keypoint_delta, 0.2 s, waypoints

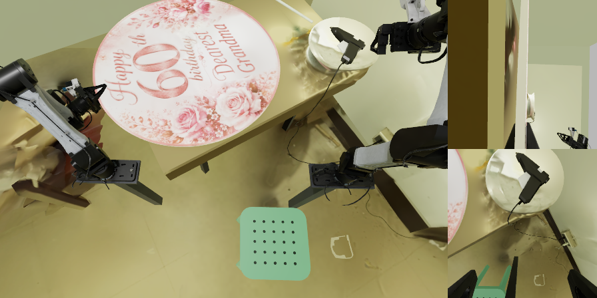R 440 525 488, 1 88 48, 100 -2 0, 95. L -469 807 560, 62 10 78, 7 -100 7, 7. Camera 839, -1 94 35, 100 1 0

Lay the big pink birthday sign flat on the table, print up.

L508519494505510496507496495
